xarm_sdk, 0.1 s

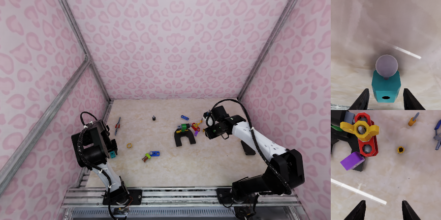R 309 -201 140, 34 11 -93, 40 -91 4, 47. L 228 410 30, -25 -12 -96, 45 -89 0, 47. Camera -133 67 872, 66 0 -75, -1 -100 -1
right.set_servo_cartesian([309.1, -201.0, 140.2, 177.4, -21.0, 24.7])
right.set_gripper_position(437)
left.set_servo_cartesian([228.1, 409.9, 30.0, -179.7, 16.0, 26.7])
left.set_gripper_position(434)

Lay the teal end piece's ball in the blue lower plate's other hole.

right.set_servo_cartesian([309.4, -201.0, 140.3, 177.4, -21.1, 24.7])
right.set_gripper_position(426)
left.set_servo_cartesian([228.7, 410.5, 18.8, -179.8, 15.2, 25.7])
left.set_gripper_position(442)
